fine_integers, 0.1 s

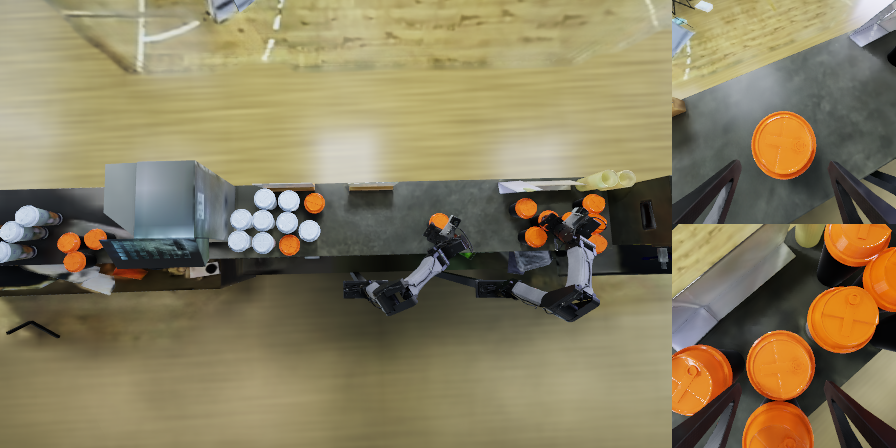R 294 -506 122, 37 -30 -88, -63 -78 0, 91. L 276 -11 130, 59 -29 -75, -44 -90 0, 91. Camera 197 450 1398, 8 0 -100, 0 -100 0
29419,-50634,12162,27239,-9693,6985,9116,27628,-1087,13037,27297,-6294,10271,9093

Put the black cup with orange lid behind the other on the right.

27879,-44769,17182,28078,-7897,7118,9200,25197,4176,18327,27839,-5675,10107,9200
